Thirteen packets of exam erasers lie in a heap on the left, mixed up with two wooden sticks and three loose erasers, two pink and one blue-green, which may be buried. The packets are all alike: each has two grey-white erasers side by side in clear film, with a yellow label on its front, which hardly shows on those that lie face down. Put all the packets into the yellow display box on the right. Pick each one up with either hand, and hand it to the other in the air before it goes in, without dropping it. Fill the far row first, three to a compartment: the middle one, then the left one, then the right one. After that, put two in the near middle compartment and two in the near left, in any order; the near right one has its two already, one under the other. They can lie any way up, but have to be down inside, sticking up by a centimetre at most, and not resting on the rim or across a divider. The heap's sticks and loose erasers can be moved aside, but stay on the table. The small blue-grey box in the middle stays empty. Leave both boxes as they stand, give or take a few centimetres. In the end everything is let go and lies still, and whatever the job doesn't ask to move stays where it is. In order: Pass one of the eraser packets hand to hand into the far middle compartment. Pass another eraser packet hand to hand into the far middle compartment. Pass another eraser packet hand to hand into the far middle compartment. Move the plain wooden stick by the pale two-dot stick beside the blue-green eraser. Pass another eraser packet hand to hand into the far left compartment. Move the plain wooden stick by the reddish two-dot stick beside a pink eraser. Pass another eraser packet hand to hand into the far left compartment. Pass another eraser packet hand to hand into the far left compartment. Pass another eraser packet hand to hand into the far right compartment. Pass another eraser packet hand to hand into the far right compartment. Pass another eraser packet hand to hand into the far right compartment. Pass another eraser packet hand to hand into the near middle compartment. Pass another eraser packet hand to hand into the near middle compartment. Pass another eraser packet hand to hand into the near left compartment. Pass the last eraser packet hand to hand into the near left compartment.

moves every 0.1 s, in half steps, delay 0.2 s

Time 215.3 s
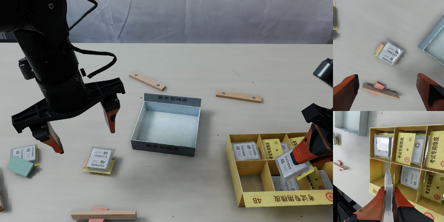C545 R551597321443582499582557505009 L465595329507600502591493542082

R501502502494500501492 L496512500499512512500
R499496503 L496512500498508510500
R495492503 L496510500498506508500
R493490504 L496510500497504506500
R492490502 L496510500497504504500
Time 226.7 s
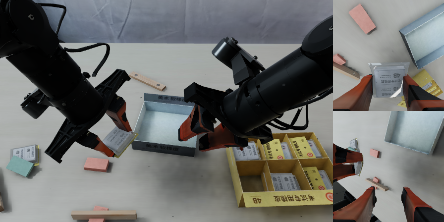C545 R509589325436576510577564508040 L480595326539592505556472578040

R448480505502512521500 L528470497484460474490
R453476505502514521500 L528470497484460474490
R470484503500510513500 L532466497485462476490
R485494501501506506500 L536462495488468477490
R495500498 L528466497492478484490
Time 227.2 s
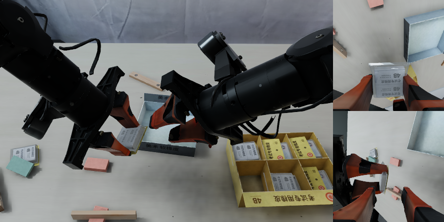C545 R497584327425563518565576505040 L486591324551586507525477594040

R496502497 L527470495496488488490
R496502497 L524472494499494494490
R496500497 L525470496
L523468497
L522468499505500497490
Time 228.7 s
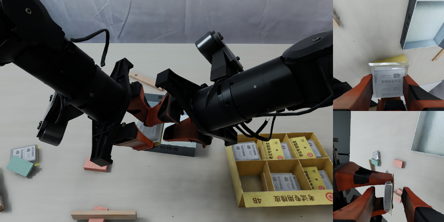C545 R495583327424562520564577504040 L495585323556582510510481598040

L501496497
hold
hold
hold
R500500500500500500460
R500502500500500500460
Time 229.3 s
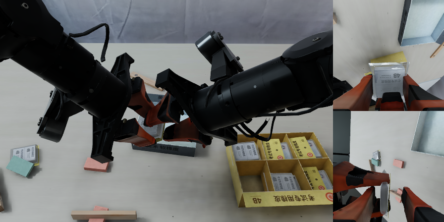C545 R495583327424562520564577504040 L495583323557581511511479597040

R500500500500500500476
R505508502499500498490
R504508503499500498492
R504506503499500498492
R504506503499500498492
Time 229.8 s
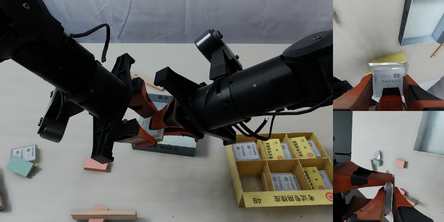C545 R495582326424561520563577504009 L496583323557581511511479597040

R504506503
R503506501
R503504501
R503504501
R503504501
R503504501
R503504501
R503504501
R503504501
hold
R499500503496504502492 L500500500500500500465
R499500503496504502492 L500500500500500500466
L500500500500500500467
L498500501500500500540
L498502501500500500540
R511492499 L469504505504504503540
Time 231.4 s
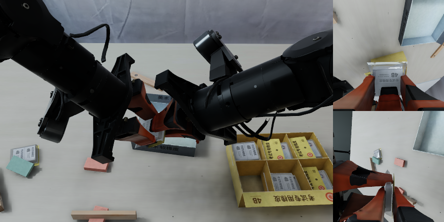C545 R495583326424562519564577506009 L496583323557581511510480597037

R515474490 L439506510506508508521
R511470487505494504492 L442508506505508509506
R525466480504492503492 L435514505508518516500
R541464474504488500492 L424518506512526523500
R552472470503486494492 L413522508512530527500
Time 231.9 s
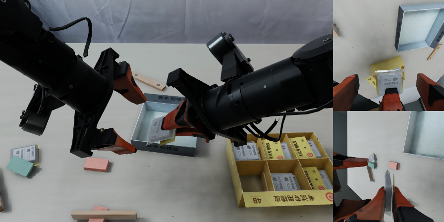C545 R500584328426563522565576500009 L488583325555582513514476596081

R554480469501484488492 L408522510512530527500
R538484473502484490492 L430516510509524522500
R539490475501484488492 L431514512509524520500
R542492477501484488492 L424516515509526522500
R537492480502486490492 L432516513508524519500
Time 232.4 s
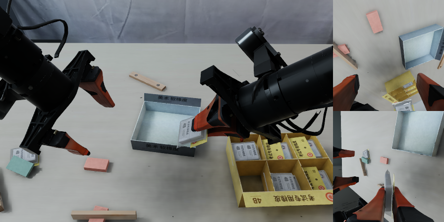C545 R512583325429568518569572500009 L472586327544589511536472589081

R538496482502486487492 L426522514507524521500
R541500483501486486492 L422526514503526523500
R534498484501486488492 L430526512502524521500
R537504485500488487492 L428526513501526522500
R542508485500488484492 L422528514500528525500
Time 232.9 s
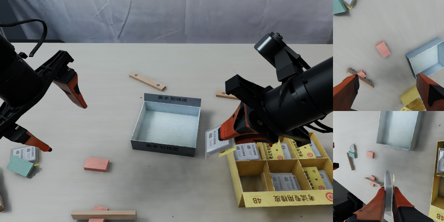C545 R522586323435575513576565501009 L457589330533594510554472579081

R532506488500488487492 L434526512500522521500
R532512488499488485492 L436526511498524522500
R529516487497488486492 L440526511496526522500
R526516489497490486492 L445524511497524520500
R522516491495490487492 L450524508495524521500
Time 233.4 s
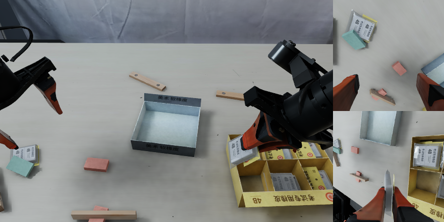C545 R531590322443582510582557502009 L443592332521597507570480568081

R516514492495490487492 L458524506494522519500
R512512493495490487492 L464522505494520519500
R508508494496492488492 L468520503494516514500
R503506494497492490492 L476516501494514514500
R500506496498492492492 L482516500493514513500
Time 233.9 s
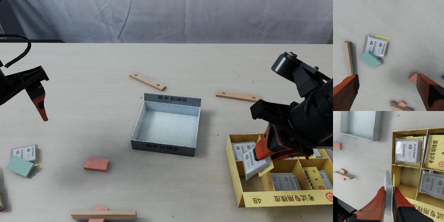C545 R536595321452587505587548501009 L435596334509599504582490556081

R498506496500492491492 L485516501491516514500
R497506499500492491492 L487516500491516514500
R497506499501492493492 L491516500493516513500
R496500502502492495492 L495514498494510510500
R492496502504492498492 L497510499496506505500
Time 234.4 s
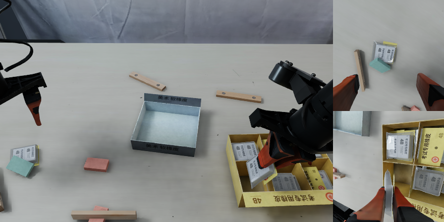C545 R538598320456590501590544499009 L431597335502600501587498549081

R492492502504492500492 L500508500
R492490502504492500492 L500508500
R492490502504492500492 L499508498
R492490502504492500492 L501508497
R492492502504492500492 L499506498
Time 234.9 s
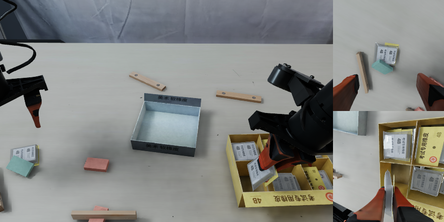C545 R539599320458591500591542499009 L430598335499600500589501545081

R496494500504494498492 L500502500
R497496499
hold
hold
R500496500
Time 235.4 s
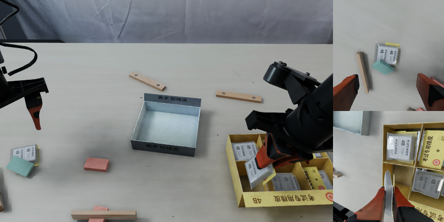C545 R538599320459591500591541503009 L430599335499600498589502545081

hold
hold
hold
hold
hold
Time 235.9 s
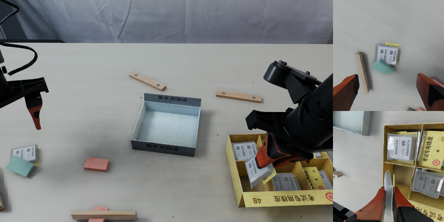C545 R538598320459591500591541503009 L430599335499600499589502545081

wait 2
R497514499 L497520511496510500478
R495530498499500503492 L494538523491520500478
R494544497 L492558523486522499489
R495552496 L491562514483520498500
R495544496497502499492 L492552506486514499500
R495540496 L493542504489506497500
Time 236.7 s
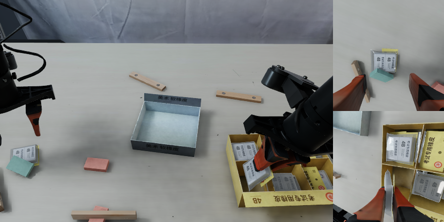C545 R537601320458591501591542504009 L430605337498600493594504535060

R494536497 L494534501492500498500
R494536494 L495530498495498498500
R494528494 L496522500
R496524493 L496520502
R496522493 L498520501499498498500
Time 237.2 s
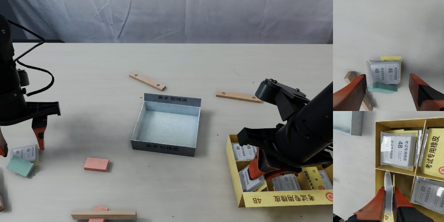C545 R536607320459591501591541504009 L429613337498599484596507529060

R496522493 L497522499
R494522494 L496522497
R494522494 L497522495
R496520493 L497518495
R498518492 L498514496
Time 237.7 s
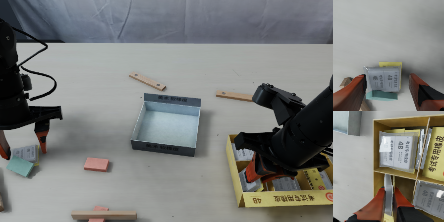C545 R535609320459591501591541504009 L429617337498599484596507528060

R498514492 L496508497
R500512491 L497506499
R500512491 L498506496
R500512491 L498506496
R498510492 L498504496
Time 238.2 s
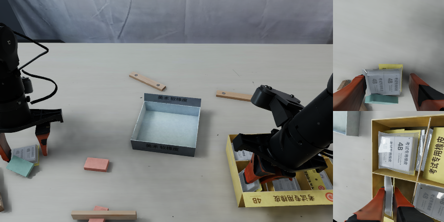C545 R535610321459591502591541504009 L429618337498599484596507528060

R500506496 L498504496
L498504496
L498502496
hold
hold
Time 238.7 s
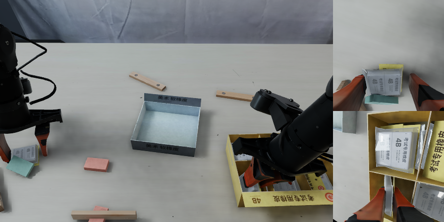C545 R535612320459591500591541503009 L429618337499599484596506529060

hold
hold
R500498500500500500514 L494502497498500501460
R500498500500500500509 L491502496498500501460
R506486499500500500505 L492500498498500501460
R513472500 L493502499498500501460
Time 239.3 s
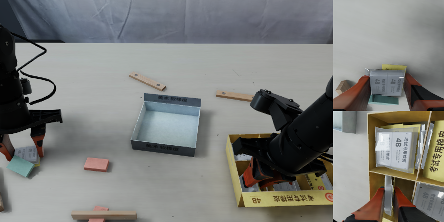C545 R535612320459591500591541503015 L429618337499599484595505529043

R518462500 L495502498498500501461
R519456501 L496502500500500500461
R517458502 L496502500500500500461
R514462501 L496502500
R514468501 L497502499
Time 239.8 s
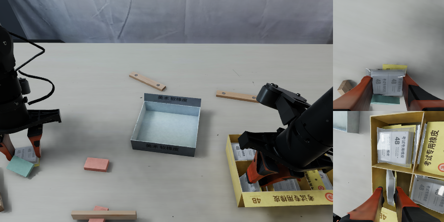C545 R537608319459591500591541502018 L428618337500599484595505529039

R513470502
R513472502
R513472502
R513474502
R511478503
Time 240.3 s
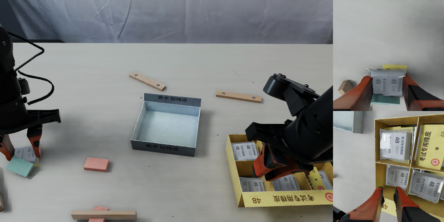C545 R538603319458591500591542502018 L428618337500599484595505529039

R509484504
R506488503
R506488503
R506488503
R506488503
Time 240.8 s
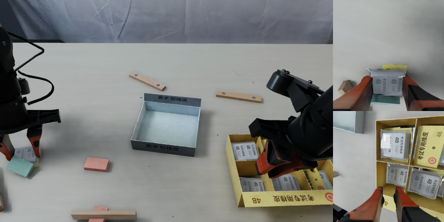C545 R539601319458591500591542502018 L428618337500599484595505529039

R504492503
R503496501
hold
hold
hold
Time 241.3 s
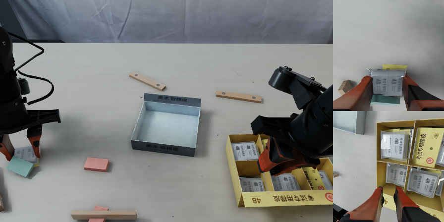C545 R540600319459591500591541503018 L428618337500599484595505529039

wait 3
R483492502503500505522 L506478515503492496490
R466484504505500509522 L511456530504486491490
R450480508508500514510 L529446530508472482490
R439480510509500518500 L548440527512464476490
R439482512510502519500 L567440514512460471490
R438482515510502519500 L577436509511458469490
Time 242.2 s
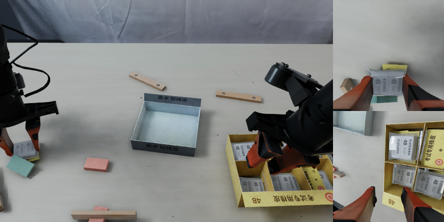C545 R536598320455589502589545503039 L429615339505599485592501538039

R440484514510502519500 L588438499506460469490
R440486511509502518500 L592440494501460468490
R457492509507502512500 L570452499501472477490
R461494507506504511500 L576454494499476478490
R457494509507504512500 L584452487496476475490
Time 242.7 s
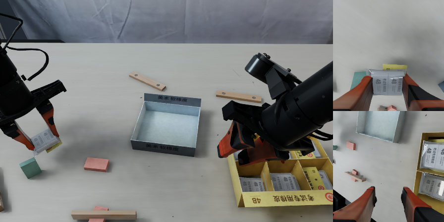C545 R524594322444583507583556505039 L442608338526596491576485564039

R463498506506504511500 L576454489495480478490
R460498505504502512500 L581452486494478476490
R457498505504502512500 L587450481490478473490
R464500505503502510500 L576452482492482477490
R461500507503504510500 L583450481490480476490
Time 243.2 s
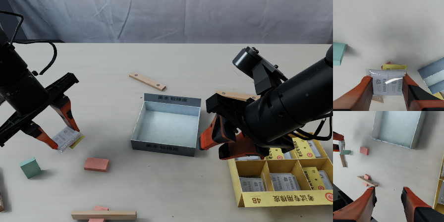C545 R516591323438577511578562506039 L455603335540591491561481577039

R456498507504506512500 L588448478488478473490
R464500508503504510500 L577454479490482476490
R461496507501504511500 L582452479490480473490
R456494507502506512500 L585448477491474471490
R464496508503504510500 L571454485495480478490
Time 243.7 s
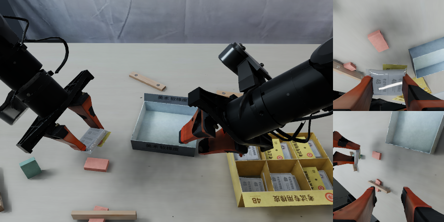C545 R508589324432572514573568506039 L468598331553584489545483588039

R460490510504504512500 L570452488494478476490
R459486513502506512500 L573450488492474472490
R467490511503506510500 L559456491494480476490
R469486510502506508500 L558452494495482478490
R471484509502506508500 L555450493496482480490
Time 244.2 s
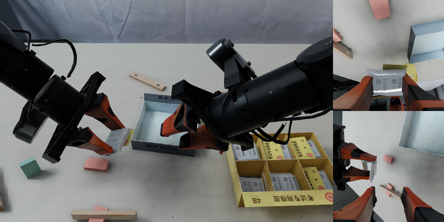C545 R501586325427566517567574505039 L480594327566575492526487596039

R472482508500504509500 L553452492496484480490
R481490508498504505500 L547452495499490485490
R489498506 L541454496503496489490
R493504504 L537456496505500493490
R495506503 L533456498506502494490
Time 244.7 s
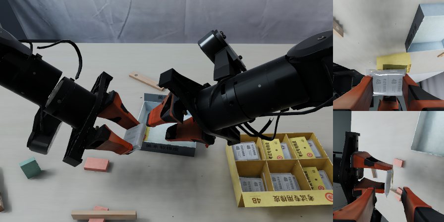C545 R496582326424562519564577505039 L488590325573568496514491599039

R496506502 L532456501508502494490
R496508502 L532454501508502494490
R496506502 L530456502508502494490
R499506503 L529458503508502494490
L524462503508502494490
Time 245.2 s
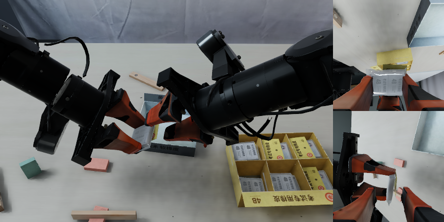C545 R496583326424562519564577504039 L491588324573568495513492599039

L520464503509502495490
L518464504511502494490
L518464504510502493490
L515466503508502494490
L515466503508502494490
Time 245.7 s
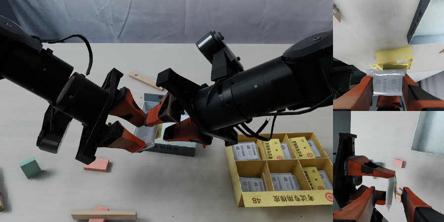C545 R496583327424562520564577503039 L493587324573568496513493599038

L515472503508502494490
L512480501504502495490
L506490499
hold
hold
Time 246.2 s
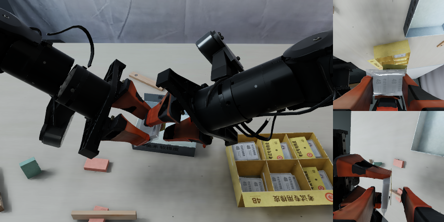C545 R496583327424562520564577504039 L494583324575566498513489598038

hold
R500500500500500500461
R500500500500500500461
R500500500500500500476
R504504498499500498489
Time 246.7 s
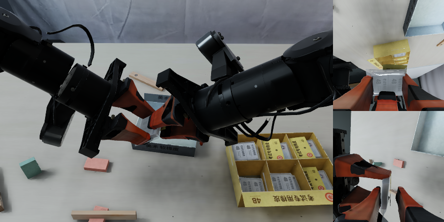C545 R495583327424562519563577504018 L495583324575566498513488598038

R503504501499502498491
R503504501499502498491
R503504501500502500491
hold
R502504499
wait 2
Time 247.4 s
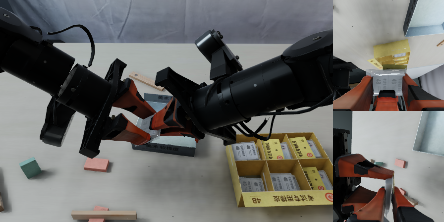C545 R495582327423561519563578504009 L495583324575566498513488598038

hold
L498500501500500500540
L498502501500500500540
R524488494 L492502502500500500537
R543470486 L488506507501498502517
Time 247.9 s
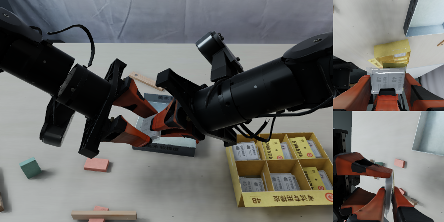C545 R496584327424562520563577503009 L495583324575566497514489598054

R550468483504488491492 L484506508
R542470480505476479492 L481508510
R533478480506470472492 L480510509
R530482484507468467492 L477512508
R531484486509468466492 L477512508
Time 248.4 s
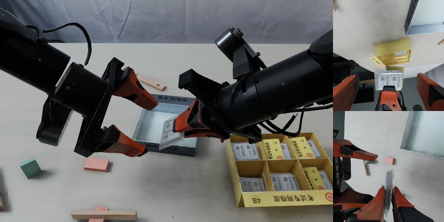C545 R504582325429568517570571507009 L493582324576565496514489598081

R532486488509470466492 L476514506
R532490488512470467492 L475516504
R532492488512470467492 L475516504
R530494489513468466492 L474518502
R530494489513468466492 L474518502
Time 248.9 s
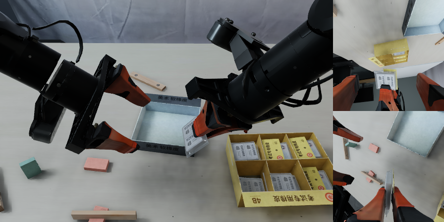C545 R512582324445583509581551527009 L490581325576564497514488598081

R530496489515470465492 L472518503
R531498490515470465492 L473518505
R532498492516470466492 L473520505
R531498495519470467492 L474520502
R531498495522470468492 L474520502498500505500
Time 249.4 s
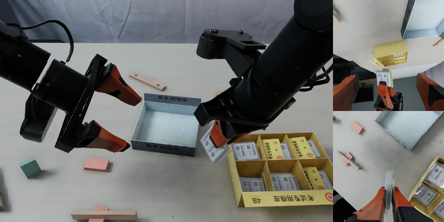C545 R519585321465594506583527549009 L487582326577564497514488598081

R531498495523468470492 L474522502498500505500
R531502495523468470492 L474522502498500505500
R530504497524468469492 L475524504499500507500
R528504501525468471492 L475524504498500505500
R526504502526468473492 L477526503498498505500
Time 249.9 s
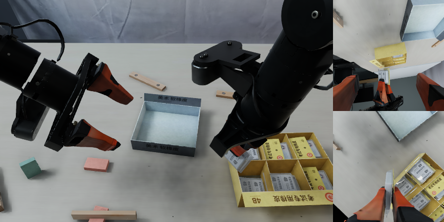C545 R525587320485598512573503568009 L483582326577564497514487598081

R524504503527468474492 L477526503498498505500
R522504504530468475492 L477528503497498506500
R519504506531466477492 L477528503497500506500
R517504507531466477492 L477530503497500506500
R515504508530468480492 L479532502
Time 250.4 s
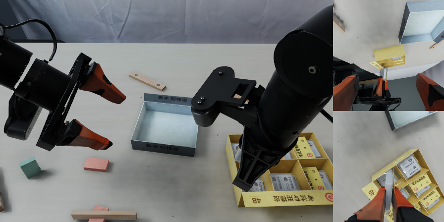C545 R531591319501597526552478582009 L480582327576565498514487598081

R513504507530468480492 L480532504
R509502509531468481492 L481532503
R507502510530466484492 L481534503
R502496508522478491492 L484532500
R498494508521478493492 L486532499
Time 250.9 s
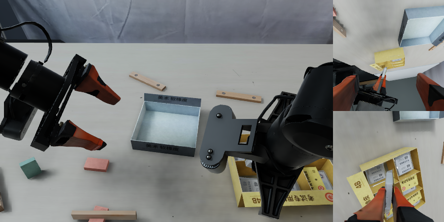C545 R536595318508590543525456586009 L478584328576565498514486598081

R498496508523478492492 L487534498
R498496508521480493492 L488532499
R498496508520480494492 L488532499495498503500
R495498507520480494492 L489532501
R495500507520480494492 L489532501
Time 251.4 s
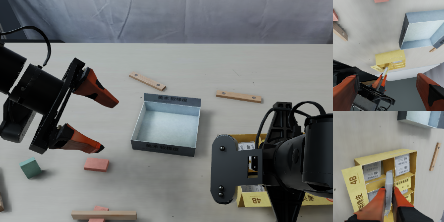C545 R537597319507583555506445583009 L477585328576565498515486598081

R492496506514488497492 L492528502
R490490507510494502492 L492524502
R490488507506498503492 L492524502
R494490506 L492522502
R496490505 L494522501
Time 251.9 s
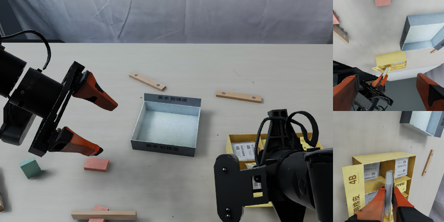C545 R537598319504579562494438579009 L476587328576565497515487598081

R496490505 L495518503
R496490505 L496512505
R496492502 L497508504
R496492502 L498504501
R497494504
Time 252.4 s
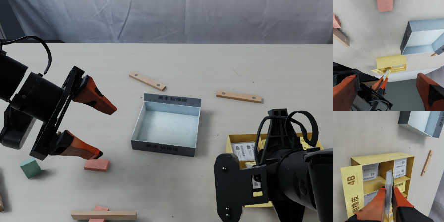C545 R537598319504578562495438578009 L476589328576565497514489598081

R499496503
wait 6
R498500496
R496500493498500501492
R498508492
R501516493500504500492
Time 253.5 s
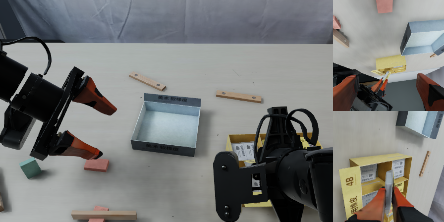C545 R536597319503577563495437578009 L476589328575566497514489598081

R501530497
R504542498497502499492
R506546499
R505540497
R507534501
